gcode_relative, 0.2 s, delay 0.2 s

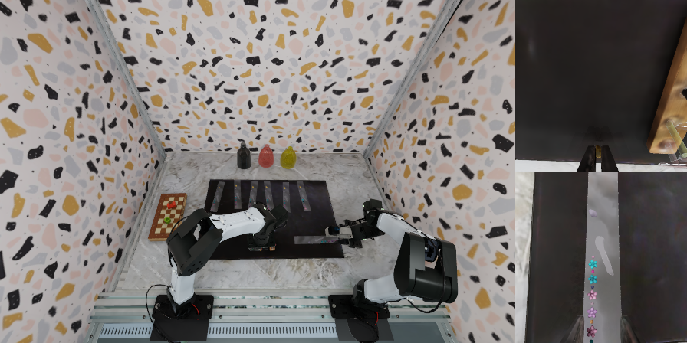R 232 -270 40, 13 52 -84, 99 1 16, 31. L 199 38 28, -2 1 -100, 8 -100 -1, 5. Camera -122 60 878, 65 -1 -76, 0 -100 1

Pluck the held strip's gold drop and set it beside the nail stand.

T1 G91 G1 X2.7 Y-1.0 Z0.9 A-0.4 B-0.7 C0.1 S20.1
T2 G91 G1 X0.2 Y-0.2 Z0.8 A-0.1 B-0.1 C-0.2 S1.0
